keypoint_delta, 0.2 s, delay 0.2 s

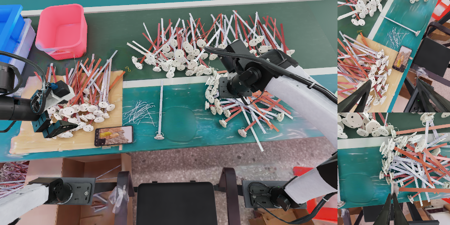R 214 551 301, 4 95 30, 100 -4 0, 3. L -314 490 194, 46 85 24, 49 -1 -87, 91. Camera 708, 0 93 37, 100 0 0

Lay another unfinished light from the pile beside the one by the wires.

R495491496505498509496498510 L500500500502500496498500504
